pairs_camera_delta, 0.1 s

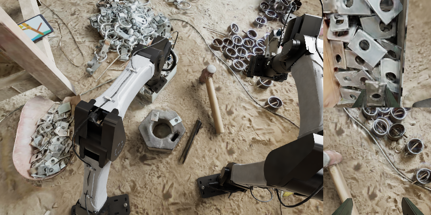R 338 -125 597, 8 -4 100, 98 17 -8, 63. L -43 -93 707, -8 17 98, 77 63 -5, 25. Camera 682, 0 -41 -91

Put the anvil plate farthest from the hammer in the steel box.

R: position x=+0 y=-1 z=-1 rotation rx=+0.0 ry=+0.1 rz=+0.1 grip=+1 | L: position x=-4 y=+0 z=+1 rotation rx=+0.4 ry=-0.4 rz=-0.9 grip=-5
